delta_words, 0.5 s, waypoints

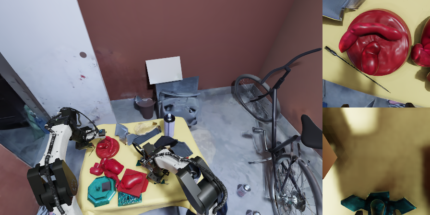R -25 868 329, -1 100 1, 56 0 83, 28. L -377 739 468, 19 94 29, 21 25 -95, 51. Camera 889, -1 72 70, 100 2 0

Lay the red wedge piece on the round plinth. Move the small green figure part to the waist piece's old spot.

R right 1 down 7 near 1 tipnear 1 tipright 1 close 24 L right 0 tipaway 0 open 1
